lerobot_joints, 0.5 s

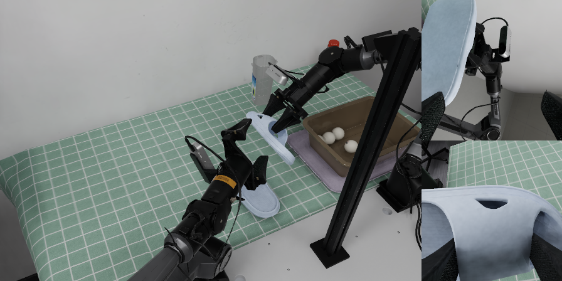R joints 25 90 -56 63 55 -89, 243 -11 191, -1 80 -61, 97 -14 -21, 65. L joints -59 19 -5 -15 -15 -102, 128 117 270, 58 -81 4, 34 29 90, 99. Camera -393 477 872, 65 -32 -69, -44 -90 0
{"right_j1.pos": 25.0, "right_j2.pos": 89.7, "right_j3.pos": -55.9, "right_j4.pos": 63.2, "right_j5.pos": 54.9, "right_j6.pos": -88.6, "right_grip.pos": 65, "left_j1.pos": -58.5, "left_j2.pos": 19.4, "left_j3.pos": -5.4, "left_j4.pos": -15.1, "left_j5.pos": -14.6, "left_j6.pos": -101.9, "left_grip.pos": 99}

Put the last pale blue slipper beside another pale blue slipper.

{"right_j1.pos": 29.8, "right_j2.pos": 90.4, "right_j3.pos": -59.7, "right_j4.pos": 33.0, "right_j5.pos": 54.6, "right_j6.pos": -71.6, "right_grip.pos": 25, "left_j1.pos": -57.5, "left_j2.pos": 16.6, "left_j3.pos": -5.0, "left_j4.pos": -17.6, "left_j5.pos": -10.3, "left_j6.pos": -99.6, "left_grip.pos": 100}
